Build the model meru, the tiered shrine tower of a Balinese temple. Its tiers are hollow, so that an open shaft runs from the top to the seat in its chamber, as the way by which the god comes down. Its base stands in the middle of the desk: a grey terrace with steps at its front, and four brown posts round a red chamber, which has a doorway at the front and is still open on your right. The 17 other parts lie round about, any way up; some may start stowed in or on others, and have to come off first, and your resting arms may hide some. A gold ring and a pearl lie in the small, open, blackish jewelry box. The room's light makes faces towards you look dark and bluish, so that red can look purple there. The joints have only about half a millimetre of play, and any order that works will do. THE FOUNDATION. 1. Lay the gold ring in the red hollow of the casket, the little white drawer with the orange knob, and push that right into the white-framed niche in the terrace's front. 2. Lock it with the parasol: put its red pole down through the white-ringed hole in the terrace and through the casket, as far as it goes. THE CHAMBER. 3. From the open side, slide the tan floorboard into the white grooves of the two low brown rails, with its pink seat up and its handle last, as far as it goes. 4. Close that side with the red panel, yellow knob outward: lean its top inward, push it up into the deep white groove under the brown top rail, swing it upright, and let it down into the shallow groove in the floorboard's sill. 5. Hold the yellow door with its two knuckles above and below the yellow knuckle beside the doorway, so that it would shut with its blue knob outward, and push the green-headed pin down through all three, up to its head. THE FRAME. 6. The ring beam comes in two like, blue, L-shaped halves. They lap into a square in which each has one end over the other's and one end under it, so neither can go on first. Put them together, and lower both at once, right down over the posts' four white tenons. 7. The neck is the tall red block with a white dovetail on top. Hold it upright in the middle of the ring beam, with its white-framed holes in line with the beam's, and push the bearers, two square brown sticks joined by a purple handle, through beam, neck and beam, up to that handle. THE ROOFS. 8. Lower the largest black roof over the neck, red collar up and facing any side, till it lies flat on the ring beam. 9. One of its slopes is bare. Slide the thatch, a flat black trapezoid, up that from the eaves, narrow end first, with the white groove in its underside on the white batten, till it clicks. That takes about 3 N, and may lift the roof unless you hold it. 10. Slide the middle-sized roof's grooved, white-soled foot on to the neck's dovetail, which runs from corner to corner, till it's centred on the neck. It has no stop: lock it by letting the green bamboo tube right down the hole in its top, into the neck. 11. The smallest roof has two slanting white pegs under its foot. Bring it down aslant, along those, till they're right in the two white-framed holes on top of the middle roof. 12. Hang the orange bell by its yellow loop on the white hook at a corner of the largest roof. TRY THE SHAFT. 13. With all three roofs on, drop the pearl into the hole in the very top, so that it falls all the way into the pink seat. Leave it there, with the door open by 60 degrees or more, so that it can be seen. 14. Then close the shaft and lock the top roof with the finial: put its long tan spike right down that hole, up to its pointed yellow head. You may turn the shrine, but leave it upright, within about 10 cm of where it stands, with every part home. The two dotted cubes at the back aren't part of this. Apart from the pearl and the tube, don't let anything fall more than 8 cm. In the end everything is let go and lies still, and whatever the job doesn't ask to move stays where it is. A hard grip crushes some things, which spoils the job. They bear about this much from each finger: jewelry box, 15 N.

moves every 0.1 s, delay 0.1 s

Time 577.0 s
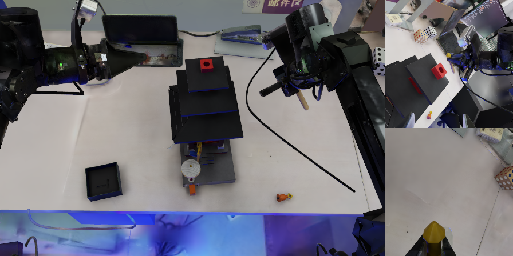C562 R548656366503585553589474537012 L476625352590528535543426449042

R482473516515501501490 L501499498
R482471515516501502490
R481468514517502502490
R481470512516501502490
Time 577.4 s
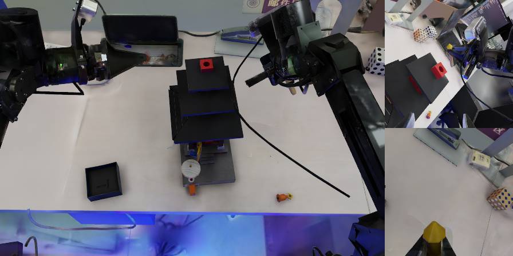C562 R539647370502574567589469533012 L476625352590528535543425449042

R480469510516501504490
R480467509516502504490
R481470508515502504490
R481469507515502505490
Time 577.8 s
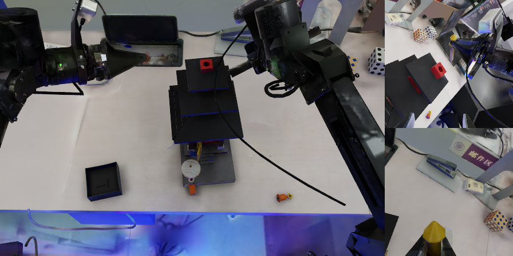C562 R530638372498562579590467528012 L476625352590528535543426449042

R481466506516502507490
R482467504515502506490
R482466501515502507490
R481465499516503508490
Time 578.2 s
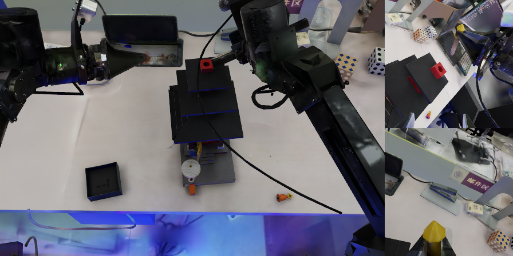C562 R523628373494548588592469523012 L476625352590528535543426449042

R484467499515503508490
R484466497514503509490
R483465495514502510490
R486469495513502510490
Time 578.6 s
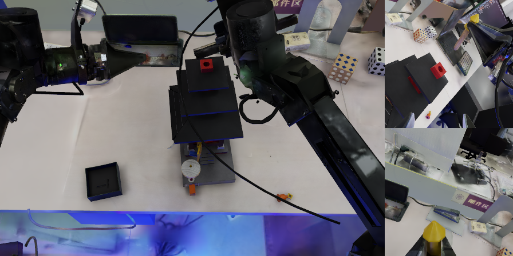C562 R514617371491533594595474518012 L476625352590528535543426449042

R486467492514502512490
R485466490515503513490
R488472491512502510490
R490476488512502512490
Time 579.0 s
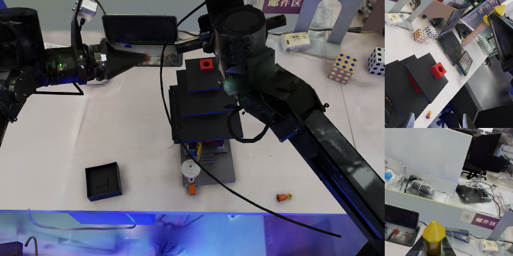C562 R508608367488517598597483515012 L476625352590528535543426449042

R489480484513502515490
R489494485512502515490
R494506490510502512490
R499511495507502509490
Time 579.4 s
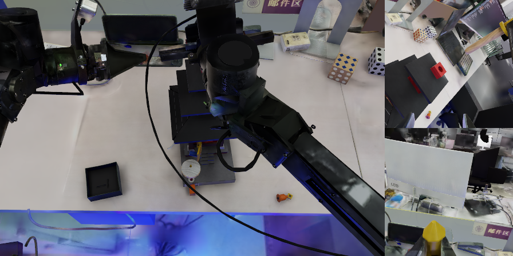C562 R503609362487504599599494513012 L476625352590528535543426449042

R500506496506502507490
R501502497505501506490
R502502499503501504490
R503503500502501503490
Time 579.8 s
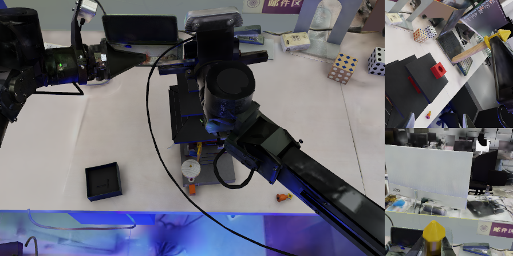C562 R503613361487500599599498513012 L476625352590528535543426449042

R503503500502501503490
R503502500502501503490
R502501500502501503490
R503502500502502502490
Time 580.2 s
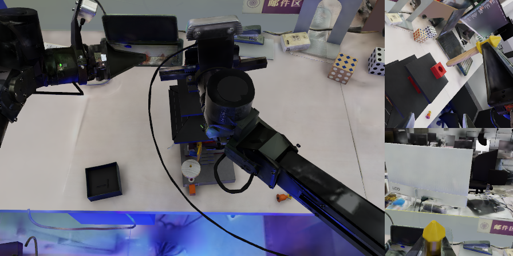C562 R503616360487500599599498513012 L476625352590528535543426449042

R503501501502502502490
R502498501
R502495500
R502495500
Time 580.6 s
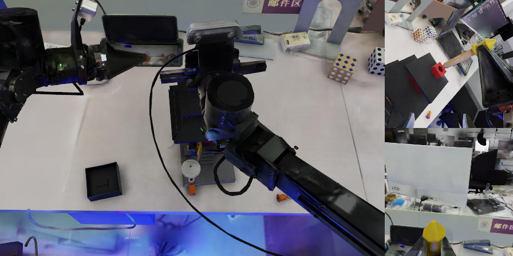C562 R503618360488499599599499512012 L476625352590528535543426449042

R502496500
R502496500
R501497500
R501498500
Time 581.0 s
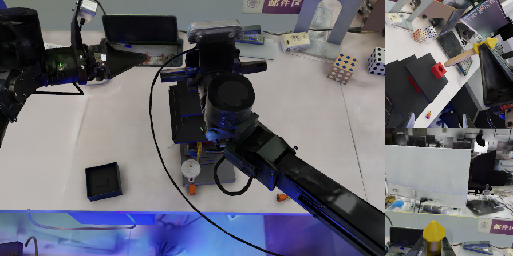C562 R504617360489498599599500511012 L476625352590528535543426449042

hold
hold
hold
R500502500498499500490
R500506501497499500490
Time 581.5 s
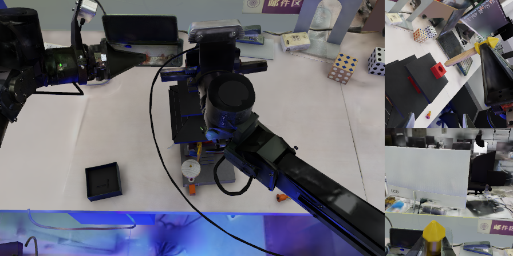C562 R504617360489499599599500511012 L476625352590528535543426449042

R501508501496499500490
R500506501497499500490
R500503501
hold
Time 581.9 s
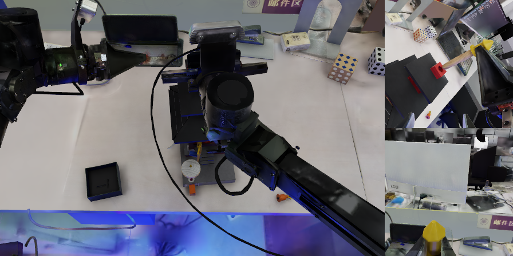C562 R504619360489502599599500511012 L476625352590528535543426449042

hold
hold
hold
hold
hold
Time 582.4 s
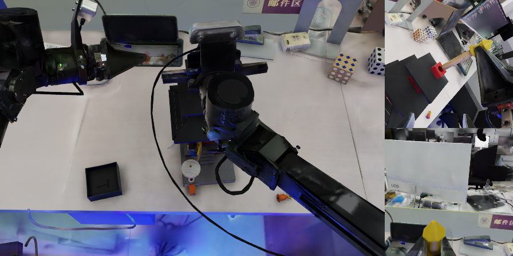C562 R504619361488502599599500512012 L476625352590528535543426449042

R500501500
R499502500
R499504500
R499506500
R500508500
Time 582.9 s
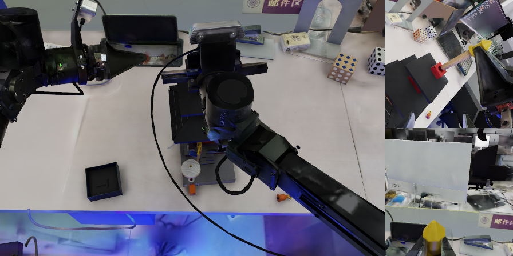C562 R504620361488502599599500512012 L476625352590528535543426449042

R500508500
R500507499
R500506500
R500503500
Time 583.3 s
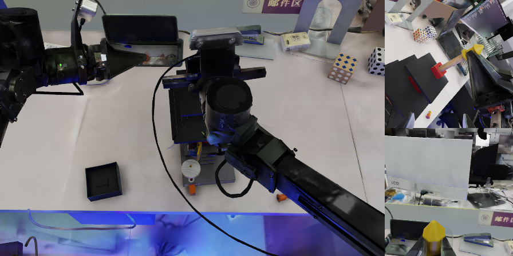C562 R504623360488503599599500512012 L476625352590528535543426449042

hold
hold
hold
hold
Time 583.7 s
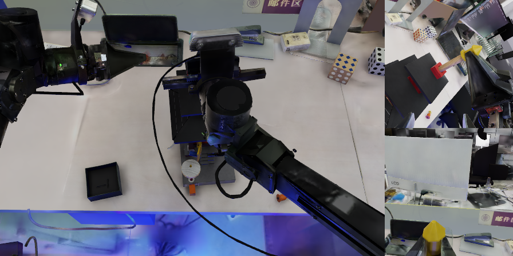C562 R504623361488502599599500512012 L476625352590528535543426449042

hold
hold
R501504500
R501508500500499500490
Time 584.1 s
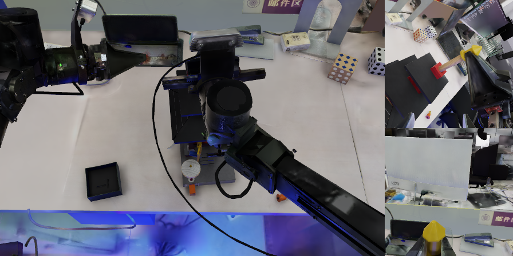C562 R504624360488502599599501512012 L476625352590528535543426449042

R500505500
R500504500
R500505500
R500505501
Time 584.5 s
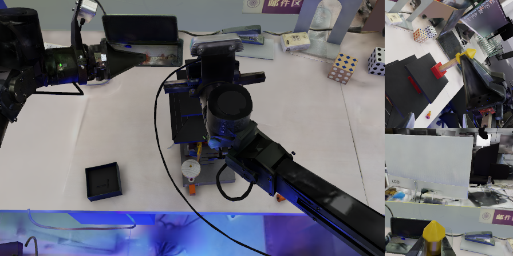C562 R504626360487502599599500513012 L476625352590528535543426449042

R500505501
R500507501
R500507500
R500503500
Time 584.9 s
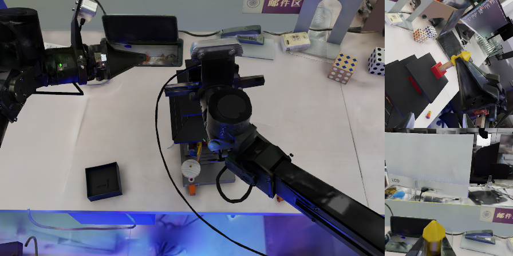C562 R504629360487502599599501513012 L476625352590528535543426449042

hold
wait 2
R500504500
R500508500
R500511501
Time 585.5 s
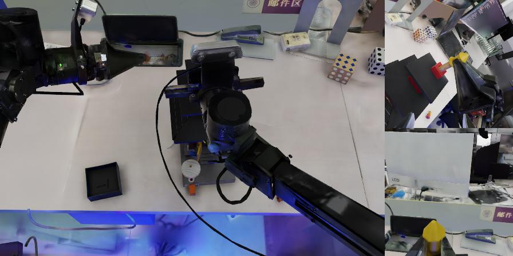C562 R504630360487502599599501513012 L476625352590528535543426449042

R500509501
R500507501
R500507501
R500509501
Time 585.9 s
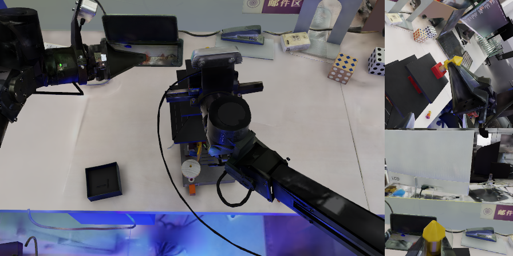C562 R504632360487502599599501513012 L476625352590528535543426449042

R499507501
R499507501
R499508501
R499507501
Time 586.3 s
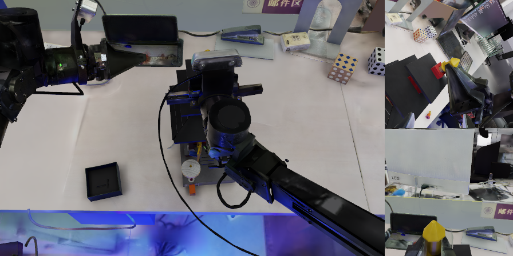C562 R504634360487501599599501513012 L476625352590528535543426449042

R499505501
R500503501
R499503501
R500503501
R500503501
R500503501
R500502501
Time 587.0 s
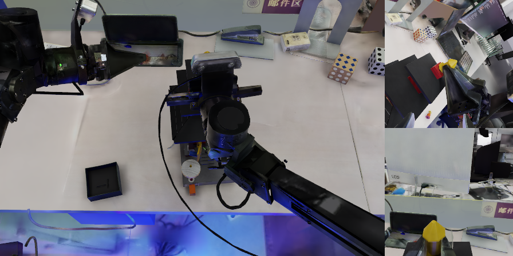C562 R504635360487502599599501513012 L476625352590528535543426449042

hold
hold
hold
R500500500500500501516
R500500500500500501516
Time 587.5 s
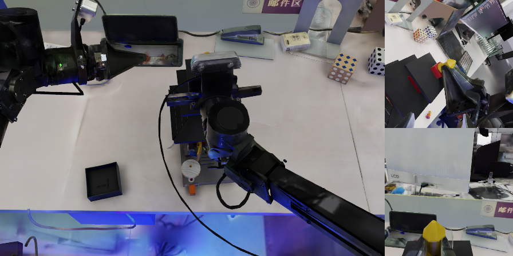C562 R504635361487502599599501513014 L476625352590528535543426449042

R500500500500500501512
hold
hold
hold
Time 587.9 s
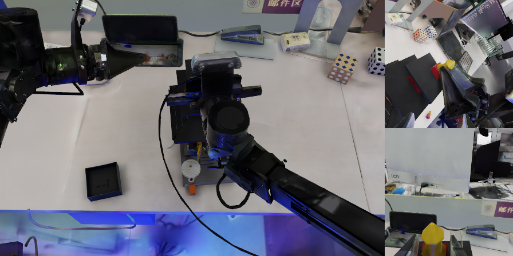C562 R504635361487502599599502513026 L476625352590528535543426449042

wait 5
R501500488 L490498501503498503500
R503500476 L480497502507496506500
R503490468 L478502504510495509500
R504480467 L482508506510496511500
R504480469 L486513506509496511500
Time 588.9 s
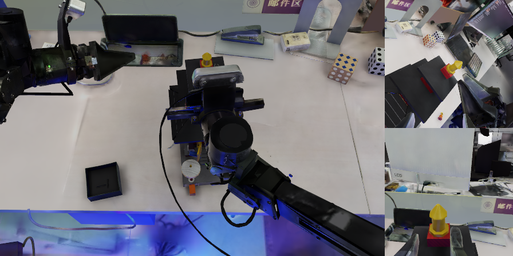C562 R504633350486501599599503514026 L470625352586531541551436443042

R505477475498500495500 L485516507509496512500
R506473481497500491500 L484516507510496513500
R506471485497500490500 L485515506509496512500
R506471495496499485500 L483517506509496515500
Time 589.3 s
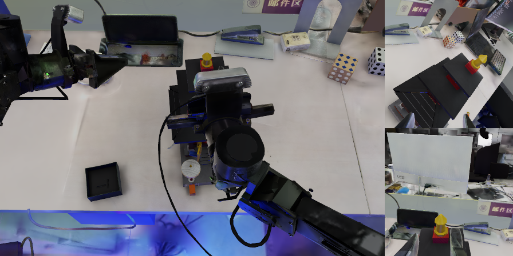C562 R506622342486503599599497514026 L465630354579538549562450439042

R506471505495499480500 L480519508511496517500
R508480511494498477500 L477522507512497519500
R508491513492497476500 L477523506511497520500
R510504513491496476500 L477521505511498521500
